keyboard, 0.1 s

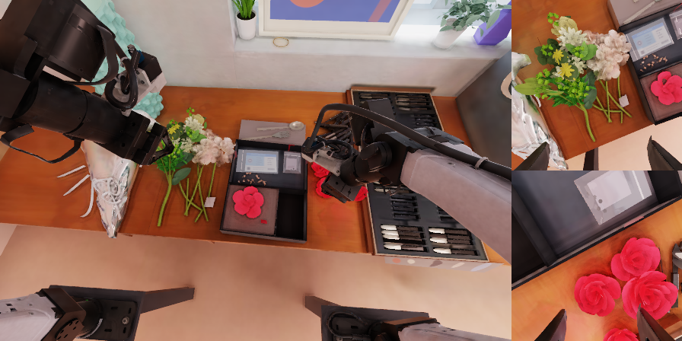R 167 508 214, -18 96 23, 56 -9 82, 56. L -199 329 222, 18 93 33, 88 0 -48, 78. Camera 572, -3 90 43, 100 3 0

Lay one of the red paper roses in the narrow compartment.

R> f8 k1 x1
